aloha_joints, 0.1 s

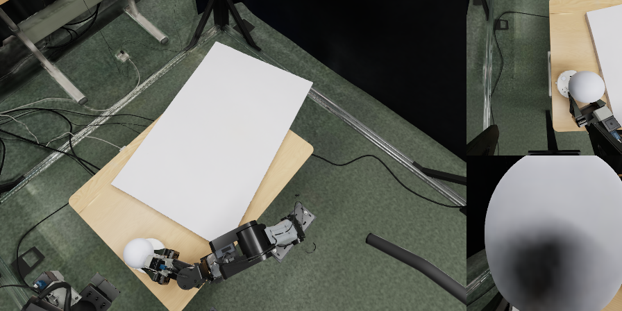R joints 67 125 46 72 42 4, 290 161 81, 91 41 -9, 41 -91 1, 51. L joints 13 77 98 -85 6 11, 273 272 304, 46 -1 -89, 0 -100 2, 92. Camera 56 8 1042, 26 -28 -92, -74 -67 0
[0.220, 1.343, 1.711, -1.475, 0.111, 0.188, 1.00, 1.170, 2.177, 0.798, 1.260, 0.737, 0.077, 0.55]

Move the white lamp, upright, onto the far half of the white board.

[0.220, 1.343, 1.711, -1.475, 0.111, 0.188, 1.00, 1.139, 2.193, 0.824, 1.239, 0.709, 0.069, 0.35]
